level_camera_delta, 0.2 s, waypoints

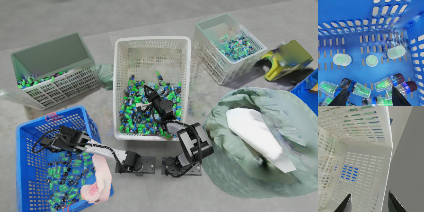R -52 750 542, -55 -9 83, -25 -93 -27, 44. L -596 1133 373, -14 84 52, 95 -2 30, 55. Camera 1304, 2 87 50, 100 -2 0

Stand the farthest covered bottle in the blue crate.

R500500500500500500501 L501485501501500501501
